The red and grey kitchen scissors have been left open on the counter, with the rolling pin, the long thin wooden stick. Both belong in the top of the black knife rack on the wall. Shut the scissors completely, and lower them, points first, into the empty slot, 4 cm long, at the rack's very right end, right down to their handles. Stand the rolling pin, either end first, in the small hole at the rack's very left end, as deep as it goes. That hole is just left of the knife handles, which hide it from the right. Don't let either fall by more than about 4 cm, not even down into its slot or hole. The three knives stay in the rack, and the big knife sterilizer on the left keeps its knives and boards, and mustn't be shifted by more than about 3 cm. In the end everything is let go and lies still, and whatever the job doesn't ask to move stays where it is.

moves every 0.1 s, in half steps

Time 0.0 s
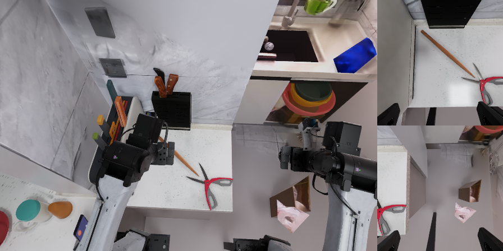C561 R584653309503589546600499495095 L471653314502588547600502494095

L507512507498514509500
L513524514495530517500
L523542524490550531491
L529554531488564541491
L533562532487576548489
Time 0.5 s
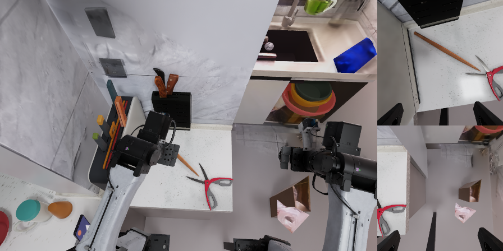C561 R584653309503589546600499495095 L475659317501591541595513470085

L529564531490582549494
L526562529490586551491
L528562529490588551494
L530562527488590549491
L529566523486590550494
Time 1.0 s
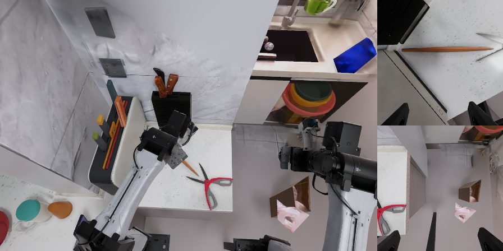C561 R584653309503589546600499495095 L482672322495594534560530425071

L526566517485590548491
L525568513485590548493
L525568511483590546491
L524568509483592546494
L524570505481592545491
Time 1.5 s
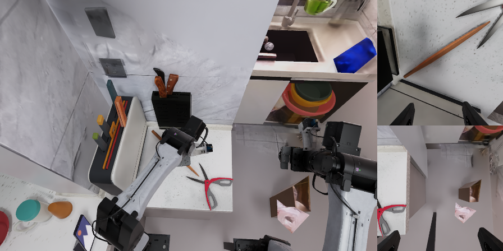C561 R584653309503589546600499495095 L489686324487595528502529404058

L521572502479592545493
L520572498476592544491
L519572494476592544494
L513572495475584540493
L508570498477576537495
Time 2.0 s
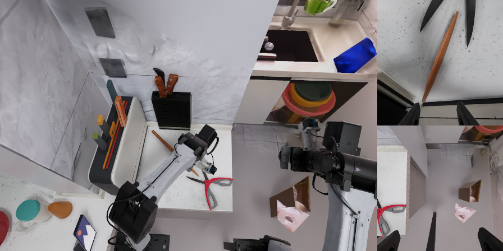C561 R584653309503589546600499495095 L495700324480595525447511416045

L498570511484556530500
L489568517486542523500
L484560522491526516500
L482552524494516509500
L481534516497508507500
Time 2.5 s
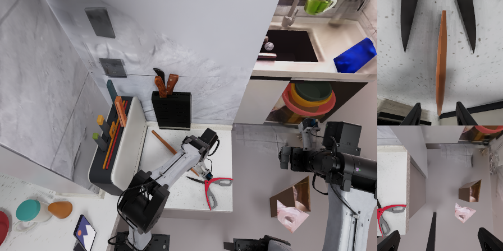C561 R584653309503589546600499495095 L495711327477594525429502429044

L485520505497504507500
L487510498495502507500
L489508494495502507500
L486508493493502507500
L486508493493502507500
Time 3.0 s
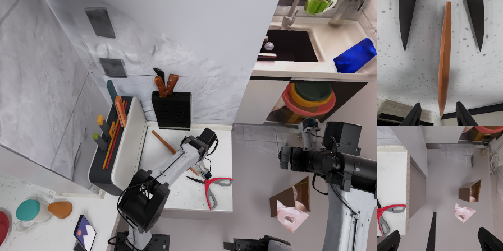C561 R584653309503589546600499495095 L495712329477594526428502431044

L488508492493500506500
L488506492493500506500
L491502494495498503500
L493500495
hold
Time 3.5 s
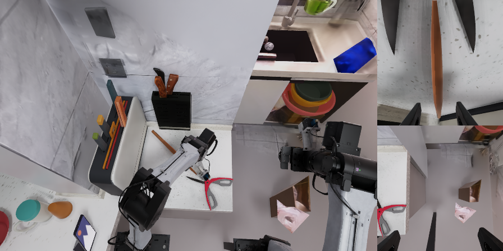C561 R584653309503589546600499495095 L493713328475594523428498430044

hold
L502498502
L502498502
L503498504
L503498504
L503498504
L502498502
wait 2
L501510504502500500500
L499520506
L496534509504500501500
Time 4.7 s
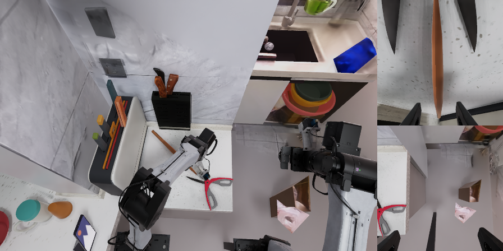C561 R584653309503589546600499495095 L493713328475594523428498430044

L492548510
L489552508503500505495
L489548508503502505495
L492536510505502503493
L491528508504502501495
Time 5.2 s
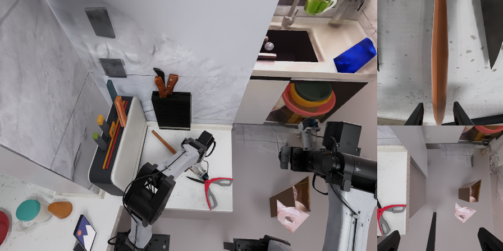C561 R584653309503589546600499495095 L492721330474593524429498430036

L493520506502502502491
L494516501502502502493
L495514497500502502480
L493512495500502502483
L493510497500502502479
